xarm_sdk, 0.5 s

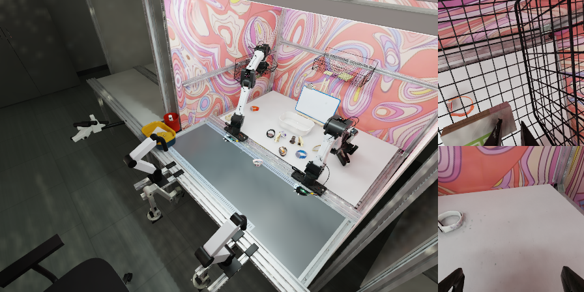R 411 -331 94, 93 -20 -31, -22 -98 -2, 87. L 437 483 288, 41 25 -88, 90 -25 35, 16. Camera -926 -566 1037, 49 56 -67, 75 -66 0
right.set_servo_cartesian([411.2, -331.5, 94.3, -176.0, -72.1, -16.3])
right.set_gripper_position(850)
left.set_servo_cartesian([437.3, 483.1, 288.1, 158.5, -19.1, 81.7])
left.set_gripper_position(160)

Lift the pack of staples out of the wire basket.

right.set_servo_cartesian([411.2, -331.5, 94.4, -176.0, -72.1, -16.3])
left.set_servo_cartesian([445.7, 496.4, 282.0, 161.1, -26.2, 85.5])
left.set_gripper_position(152)
